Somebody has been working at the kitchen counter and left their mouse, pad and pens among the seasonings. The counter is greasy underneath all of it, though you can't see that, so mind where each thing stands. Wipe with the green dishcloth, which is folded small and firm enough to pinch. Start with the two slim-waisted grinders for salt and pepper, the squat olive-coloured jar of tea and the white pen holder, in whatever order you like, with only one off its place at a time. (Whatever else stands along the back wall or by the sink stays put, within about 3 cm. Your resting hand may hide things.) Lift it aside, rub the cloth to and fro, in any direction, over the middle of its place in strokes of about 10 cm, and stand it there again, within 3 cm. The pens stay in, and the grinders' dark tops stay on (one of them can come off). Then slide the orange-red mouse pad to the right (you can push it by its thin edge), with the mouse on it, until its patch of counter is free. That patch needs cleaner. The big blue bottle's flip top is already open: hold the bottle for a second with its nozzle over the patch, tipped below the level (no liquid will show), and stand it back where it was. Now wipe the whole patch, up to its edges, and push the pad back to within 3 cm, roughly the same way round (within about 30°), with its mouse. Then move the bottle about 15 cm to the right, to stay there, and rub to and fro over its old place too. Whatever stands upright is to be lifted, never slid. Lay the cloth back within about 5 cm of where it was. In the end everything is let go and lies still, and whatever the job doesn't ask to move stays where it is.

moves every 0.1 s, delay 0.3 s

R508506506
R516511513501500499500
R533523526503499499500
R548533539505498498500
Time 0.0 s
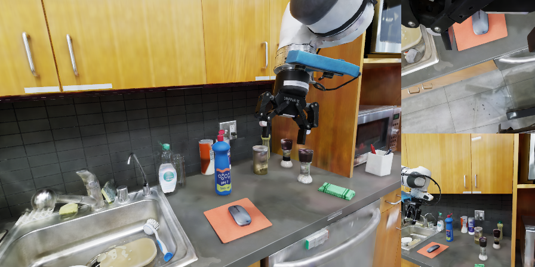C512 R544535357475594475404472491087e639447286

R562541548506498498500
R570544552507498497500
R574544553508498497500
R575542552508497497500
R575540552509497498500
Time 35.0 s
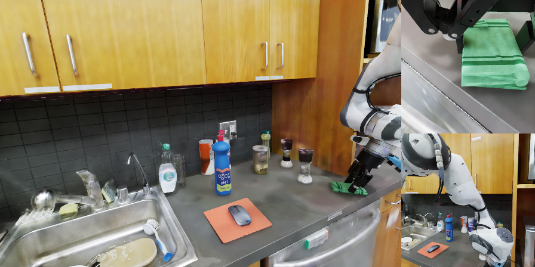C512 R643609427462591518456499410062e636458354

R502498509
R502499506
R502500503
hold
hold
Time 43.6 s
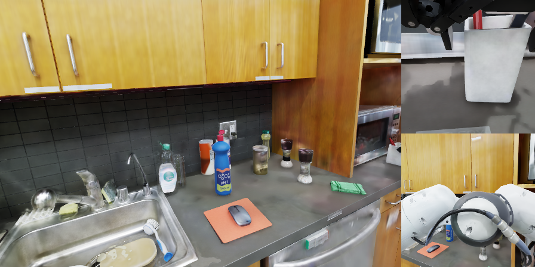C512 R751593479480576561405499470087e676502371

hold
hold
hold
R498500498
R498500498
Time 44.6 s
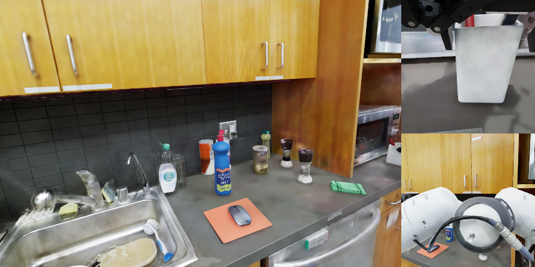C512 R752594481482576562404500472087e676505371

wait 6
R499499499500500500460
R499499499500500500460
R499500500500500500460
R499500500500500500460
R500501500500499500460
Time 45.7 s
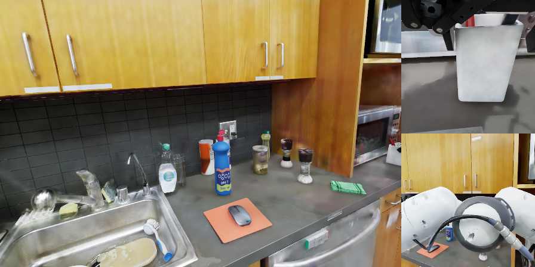C512 R752594480482577562404500472079e676504371

R500501500500499500460
R500501500500499500460
hold
hold
hold
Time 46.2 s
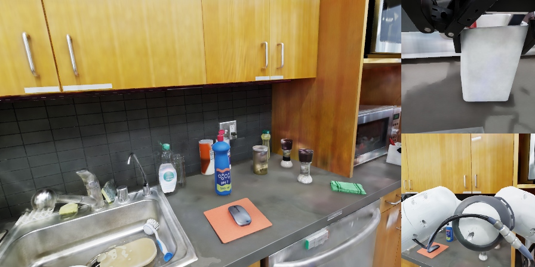C512 R752594480482577562404500472067e676504371

hold
R500495500
R500488500
R499481500
R497473500
R491475497
R486479494
R473486488
R463491484
R447493477
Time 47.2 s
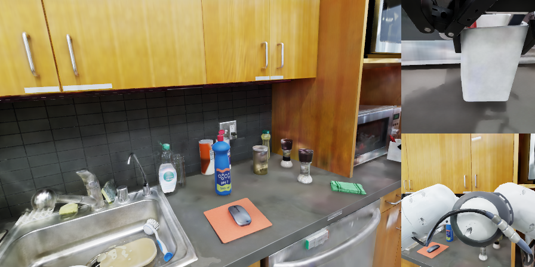C512 R753589481483577562404501471067e675501370

R436493472
R426492466
R421491461
R422490458502503499490
R425489457502503499490
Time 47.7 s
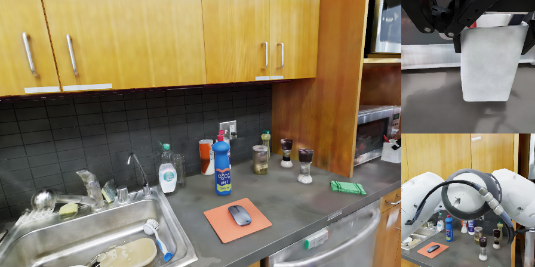C512 R738589476480578560405499470067e668488369

R437489460502503499490
R449490464502503499490
R468496473502503499490
R484502481502504499490
R497506489502504499490
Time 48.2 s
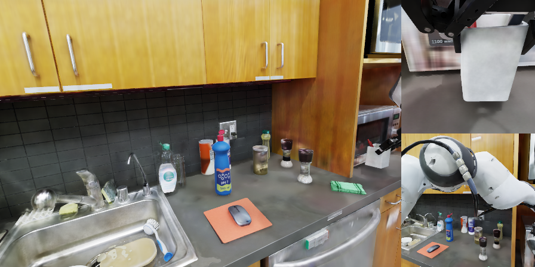C512 R710589467480578560405499469067e656471363

R504509494502504499490
R507509499503504499490
R509510502503504499490
R511507504503504499490
R512505504502504498490
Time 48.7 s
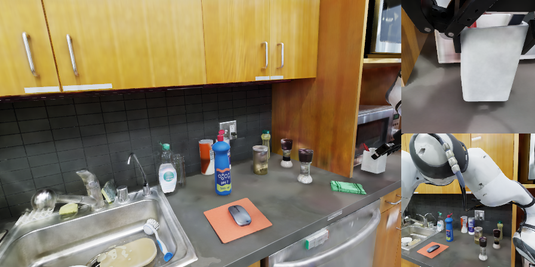C512 R701592460479578559405498469067e652466359

R513501505502504498490
R513500505502504498490
R513500505502504498490
R513500505502504498490
R511500505502504499490
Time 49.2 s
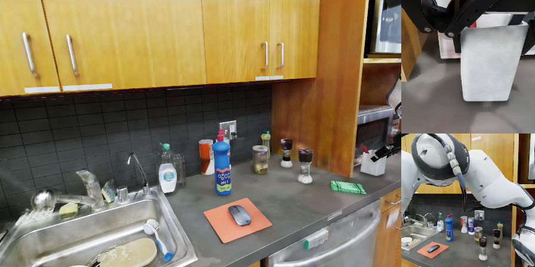C512 R700594460479578559405498468067e652467360

R508500505502502500490
R506500504
R505500503
R503500502
hold
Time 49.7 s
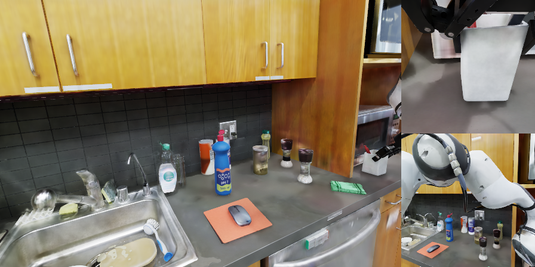C512 R703594460482577561404500472067e653467360

hold
R498500499
R498500499
R498500499
R498500499
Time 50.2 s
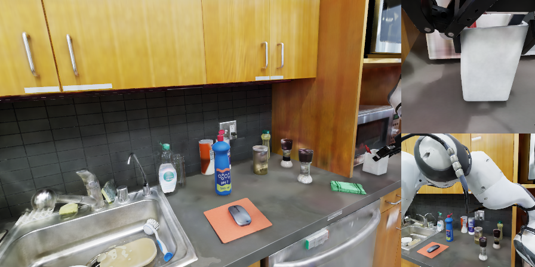C512 R704594461482577562404500472067e653468361

R498500499
R498500499
R498500499
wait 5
R499500499500500500520
R499500499500500500520
R499500499500500500520
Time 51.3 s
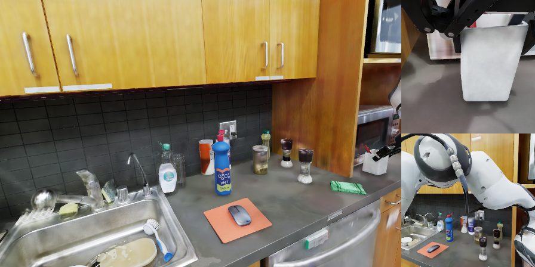C512 R704594461481577562404500472067e653468361

R499500499500501499513
hold
hold
hold
hold
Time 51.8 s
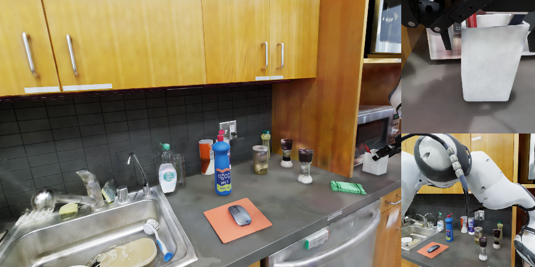C512 R704594461481576562404500471087e653468361

R501499499
R502499499
R501499499
hold
R502494493
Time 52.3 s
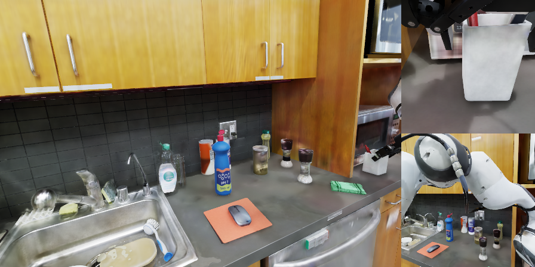C512 R704594461482576562404500472087e653468361

R504490487
R508481475
R511474464
R504475461500498501500
R495477462500497502500
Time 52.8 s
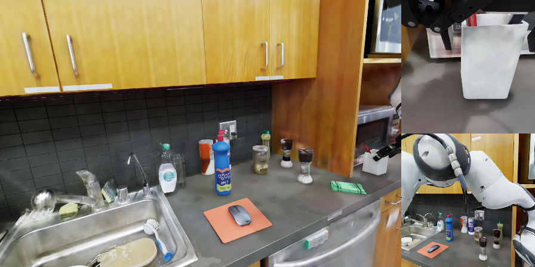C512 R704594460483577562404501473087e653467360

R472487466499494502500
R453496469498491502500
R431503471497488502500
R416506473496485501500
R410504476495481499500
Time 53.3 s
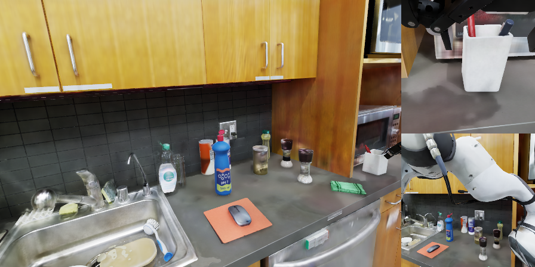C512 R706587449485577562403502474087e651461353

R410500477495478497500
R412495480495476497500
R414492482496474497500
R415491489498477498500
R414491494500480499500
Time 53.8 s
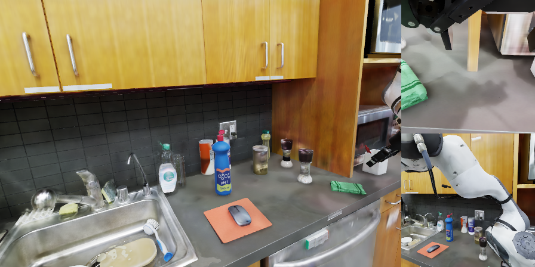C512 R674591441472580553411499454087e643454346

R418492500502484501500
R422493504503488502500
R439494507504492503500
R453495508504495503500
R474495507503498502500
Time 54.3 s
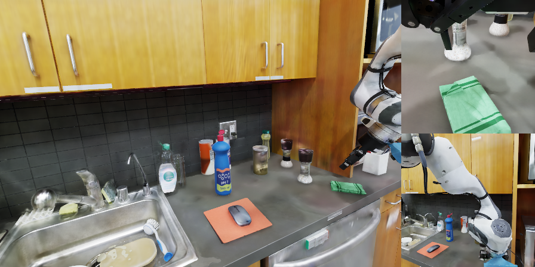C512 R640589439459581543426499432087e635451342

R489496506
R498496505
R500496505
R500496505
R500496505
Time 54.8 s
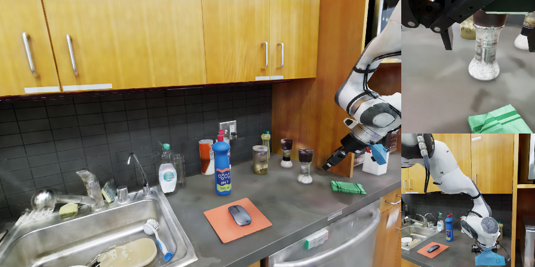C512 R626589440455578543430500428087e632451342

R500496505
R500497505
R500497504
R500499503
R501500502
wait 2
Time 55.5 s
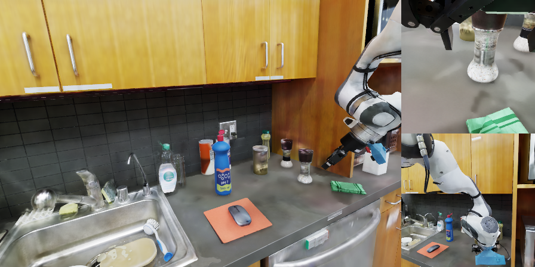C512 R625588441455578544430500428087e632451341

hold
hold
hold
R496505505
R493509509
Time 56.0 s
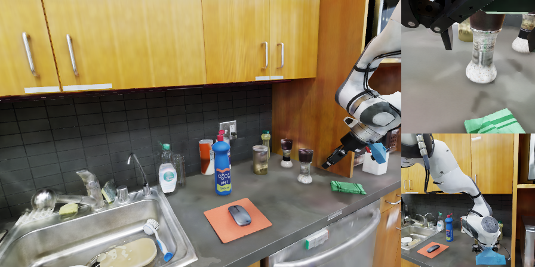C512 R626587441455578544430500428087e632451342

R484519518
R478528526
R474535530
R472539531
R477535527
R482529522
R491520515
